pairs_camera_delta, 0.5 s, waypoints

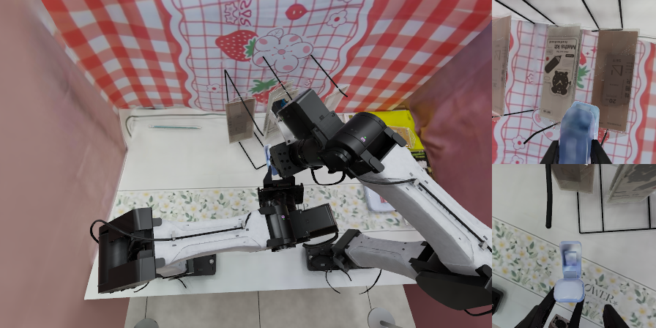R 86 -16 590, -28 6 96, 89 -35 29, 51. L 76 15 637, -3 -71 70, -99 11 6, 27. Camera 799, 1 -39 -92

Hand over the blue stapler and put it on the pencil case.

R: position x=-12 y=-1 z=+20 rotation rx=+0.8 ry=+0.5 rz=-0.8 grip=+1 | L: rotation rx=+0.0 ry=+0.0 rz=-0.1 grip=-5
